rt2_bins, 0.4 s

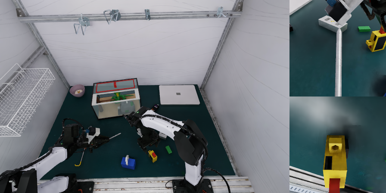R 167 -99 100, -28 -16 -95, 54 -84 -2, 63. L 213 145 125, 24 -93 -26, -97 -25 0, 16. Camera -129 -75 856, 67 0 -74, -2 -100 -2

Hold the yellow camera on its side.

0 122 123 141 144 101 126 131 128 128 128 128 128 128 255
